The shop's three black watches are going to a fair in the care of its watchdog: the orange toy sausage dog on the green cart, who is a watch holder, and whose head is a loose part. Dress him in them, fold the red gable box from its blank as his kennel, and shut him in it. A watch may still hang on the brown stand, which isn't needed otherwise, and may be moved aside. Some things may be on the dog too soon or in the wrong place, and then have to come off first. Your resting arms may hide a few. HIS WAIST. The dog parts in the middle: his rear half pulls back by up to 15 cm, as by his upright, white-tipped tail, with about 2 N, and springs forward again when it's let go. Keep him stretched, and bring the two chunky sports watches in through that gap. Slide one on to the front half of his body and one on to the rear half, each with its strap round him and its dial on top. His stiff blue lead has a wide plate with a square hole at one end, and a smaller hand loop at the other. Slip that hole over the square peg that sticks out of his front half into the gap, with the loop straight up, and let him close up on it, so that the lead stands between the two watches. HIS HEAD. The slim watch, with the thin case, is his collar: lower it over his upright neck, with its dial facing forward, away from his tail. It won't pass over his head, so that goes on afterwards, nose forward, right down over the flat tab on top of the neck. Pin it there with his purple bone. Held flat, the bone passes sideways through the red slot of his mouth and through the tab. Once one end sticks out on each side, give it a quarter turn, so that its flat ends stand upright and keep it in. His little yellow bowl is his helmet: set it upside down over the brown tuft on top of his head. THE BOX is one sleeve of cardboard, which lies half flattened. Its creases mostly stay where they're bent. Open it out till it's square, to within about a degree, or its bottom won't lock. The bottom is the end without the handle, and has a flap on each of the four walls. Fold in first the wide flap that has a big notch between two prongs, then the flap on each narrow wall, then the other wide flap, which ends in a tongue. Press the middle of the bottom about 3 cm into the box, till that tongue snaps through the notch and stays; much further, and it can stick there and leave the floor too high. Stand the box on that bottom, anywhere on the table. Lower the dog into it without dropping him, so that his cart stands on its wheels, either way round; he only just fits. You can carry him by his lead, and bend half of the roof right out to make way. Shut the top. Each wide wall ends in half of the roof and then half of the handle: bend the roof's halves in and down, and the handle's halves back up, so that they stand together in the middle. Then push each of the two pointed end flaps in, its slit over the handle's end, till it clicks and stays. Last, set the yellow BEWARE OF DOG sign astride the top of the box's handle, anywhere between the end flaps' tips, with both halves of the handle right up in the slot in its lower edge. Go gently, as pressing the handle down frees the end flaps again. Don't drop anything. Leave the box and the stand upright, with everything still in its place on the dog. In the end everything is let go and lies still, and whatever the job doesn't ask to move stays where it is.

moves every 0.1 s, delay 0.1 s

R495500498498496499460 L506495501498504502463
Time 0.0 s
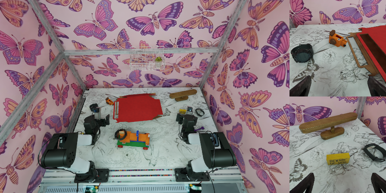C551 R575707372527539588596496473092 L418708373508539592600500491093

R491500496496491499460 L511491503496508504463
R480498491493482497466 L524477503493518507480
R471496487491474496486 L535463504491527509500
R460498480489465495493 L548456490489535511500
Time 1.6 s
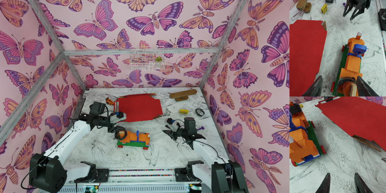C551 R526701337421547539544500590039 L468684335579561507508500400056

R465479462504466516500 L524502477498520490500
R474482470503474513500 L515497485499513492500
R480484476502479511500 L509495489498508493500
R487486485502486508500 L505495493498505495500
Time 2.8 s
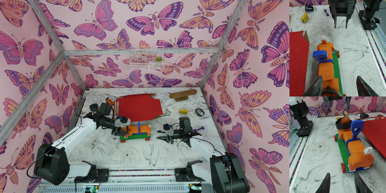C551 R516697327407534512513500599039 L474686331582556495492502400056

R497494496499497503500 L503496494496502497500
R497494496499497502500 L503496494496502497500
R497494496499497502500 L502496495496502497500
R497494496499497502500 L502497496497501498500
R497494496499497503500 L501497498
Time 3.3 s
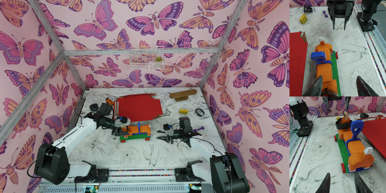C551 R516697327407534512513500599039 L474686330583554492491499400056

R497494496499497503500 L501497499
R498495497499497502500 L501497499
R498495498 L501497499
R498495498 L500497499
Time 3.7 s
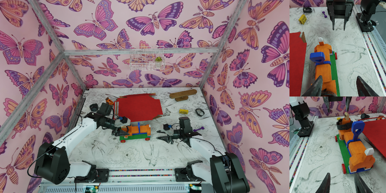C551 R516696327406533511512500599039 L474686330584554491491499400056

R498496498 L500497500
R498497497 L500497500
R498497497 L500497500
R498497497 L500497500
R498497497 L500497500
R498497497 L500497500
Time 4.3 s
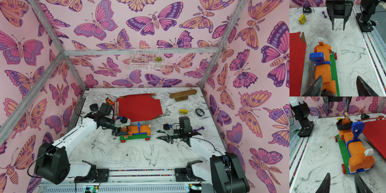C551 R516696327406533511511500599039 L474686330584554491491498400056

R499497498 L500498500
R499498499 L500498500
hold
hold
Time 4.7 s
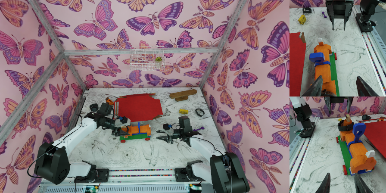C551 R515696326406532509510501599039 L474685329584554491491498400056

hold
R499500507500498499500 L504501508501497500500
R497500514500496498500 L509504517501493499500
R494500527500493496500 L514508528501489499500
R493501534501490494500 L517514535501486500500
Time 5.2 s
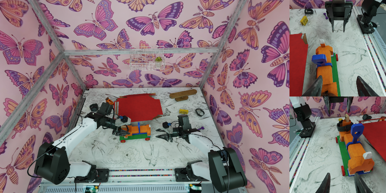C551 R514695331406533506507501600039 L477684332585552494494499400056

R495502524501491495500 L512517529500487502500
R495505518500491495500 L512517524500489502500
R496507511498492494500 L511515520501490502500
R497507509498493495500 L509514515501493502500
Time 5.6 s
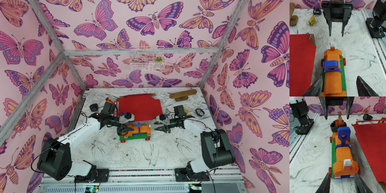C551 R512695342407537498498499600039 L481687338586551501502498400056

R495508504498495496500 L510517512501494503500
R493511498498497496500 L511517510501495503500
R493511498497498496500 L509516508501496503500
R493511500498500496500 L507516507501496502500
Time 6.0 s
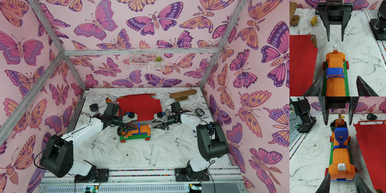C551 R509696343408539492492500600039 L486689339586552501503498400056

R493509502499501497500 L506515508501495502500
R493510502499502497500 L506515507501496502500
R495510501498502497500 L505514507501496502500
R496512501498503497500 L502512507501496503500
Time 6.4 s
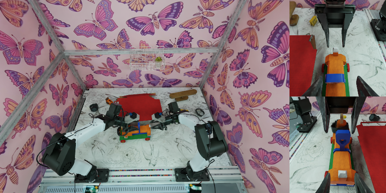C551 R506696343408539492490498599039 L488691340586551502504497400056

R496514500497503497500 L500511506501496503500
R495516498496503497500 L499510505501497503500
R496515499496503496500 L498510505502497502500
R499513500497503496500 L498509505502497502500
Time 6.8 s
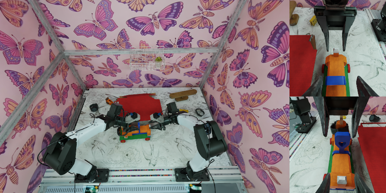C551 R504697343408539492490498599039 L488691340586552502504497400056

R502512500497503496500 L498509505502497502500
R503511500497503497500 L498509505501497503500
R503511499497503497500 L498510504501497503500
R503511499497503497500 L498509504501497503500
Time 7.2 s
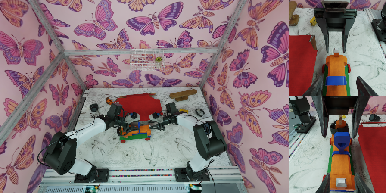C551 R503697343408539492491498600039 L488691340586551503504498400056

R503511499497502497500 L498509504501497503500
R503511499497502497500 L498509504501497503500
R503511499497502497500 L498509504501497503500
R503510499497502497500 L498509504501497502500
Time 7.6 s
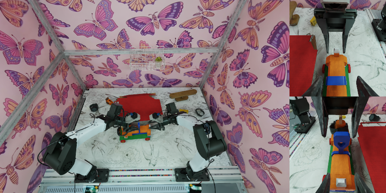C551 R503697343408539492491498600039 L488692341585552503505498400056

R503510499497502497500 L498509504501497502500
R503510499497502497500 L499507503
R503510499497502497500 L499504503
R503510499497502497500 L500504502
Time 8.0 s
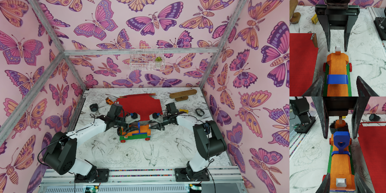C551 R503697343408539492491498600039 L488693341585553505506499400056

R503510499497502497500 L500504501
R503509499498502497500 L500504501
R503507499498502498500 L499504501
R502504499 L499504501
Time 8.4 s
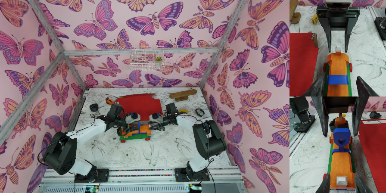C551 R504699343409541493492501600039 L488693341585553505507499400056

R501502500 L499504501
L499503502
L499503502
L499503502
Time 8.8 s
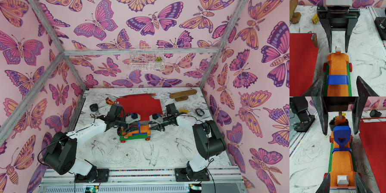C551 R504699343409541493492501600039 L488693341585553505507499400056

L499503502
L499503502
L499503501
L499503501
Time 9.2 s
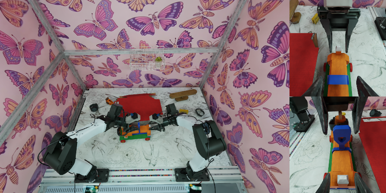C551 R504700343409541493493501600039 L488693341585553505507499400056

hold
hold
hold
R500499500500500500495 L500501500500500500495
R500499500500500500495 L500501500500500500495
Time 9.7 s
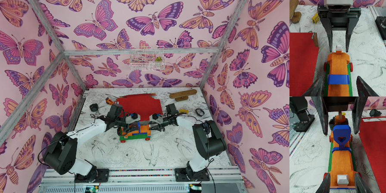C551 R504700343409541493493501600037 L488694341584553506507499400054

R500499500500500500495 L500500500500500500495
R500499500500500500495 L500500500500500500495
R500499500500500500495 L500500500500500500495
R500499500500500500495 L500500500499500500495
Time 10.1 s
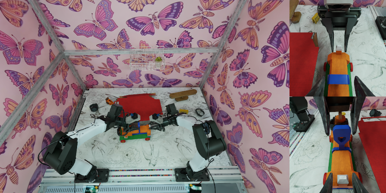C551 R504700343409541493493501600030 L488694341584553506507499400047

R500499500500500500495 L500500500500500500495
R500499500500500500495 L500500500500500500495
R500499500500500500495 L500499500500500500495
R500499500500500500495 L500499500500500500495
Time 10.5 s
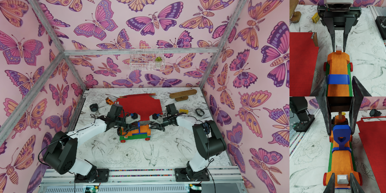C551 R504700343409541493493501600023 L488694341584553505507499400040

R500499500500500500495 L500499500500500500495
R500499500500500500495 L500499500500500500495
R500499500500500500495 L500499500500500500495
R500499500500500500495 L500499500500500500495
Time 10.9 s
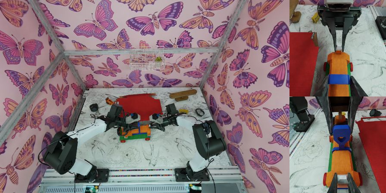C551 R504700343409541493493501600016 L488694341584553506507499400033

R500499500500500500495 L500499500500500500495
R500499500500500500495 L500499500500500500495
R500499500500500500495 L500500500500500500495
R500499500500500500509 L500499500500500500495
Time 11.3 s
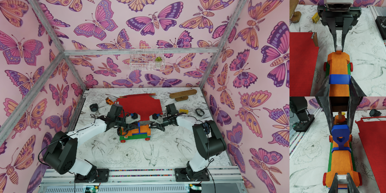C551 R504700343409541493493501600015 L488694341584553506507499400032

L500499500500500500509
hold
R508499500
R516499501
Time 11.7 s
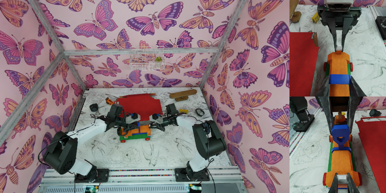C551 R504700343409541493493501600015 L488694341584553506507499400032

R525499501
R531499502
R534499502
R533499502
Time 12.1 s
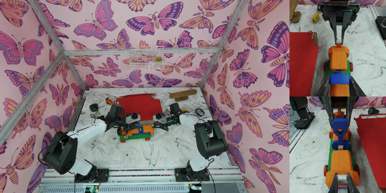C551 R512700344410543494494500600015 L488694341584553506507499400032

R532498501499498502500
R531498501500498502500
R522498500500498503500
R519498500500498503500
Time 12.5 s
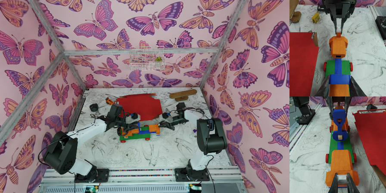C551 R522700345410543494494500600015 L488694341584553506507499400032

R516498499500498503500
R516498499499499503500
R514498499499499503500
R510498499499499503500
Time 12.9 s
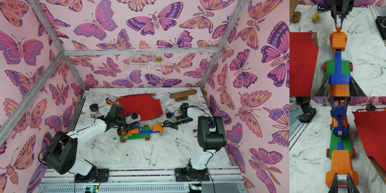C551 R527700345410543494493499600015 L488694341584553506507499400032

R508498499498499503500
R508498499498499502500
R509498499
R510498499
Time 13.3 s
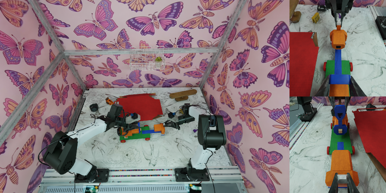C551 R529700345410543493492499600015 L488694341584553505507499400032

R508498499
R505498499498500503500
R503498499498500503500
R501498499498500503500
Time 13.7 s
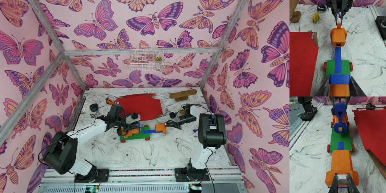C551 R531700345410543493492499600015 L488694341584554505507499400032

R501498499498500503500
R500498499498500503500
R500498499498500503500
R500498499498500502500
R500498499498500503500
R500498499498500503500
R500498499498500503500
R500498499498500502500
R500498499498500502500
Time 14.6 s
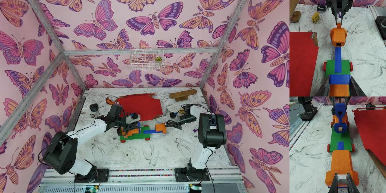C551 R532700345410543493492499600015 L488694341584554505507499400032

R500498499498500502500
R500498499498500502500
R500498499498500502500
R500498499498500502500
R500498499498500502500
hold
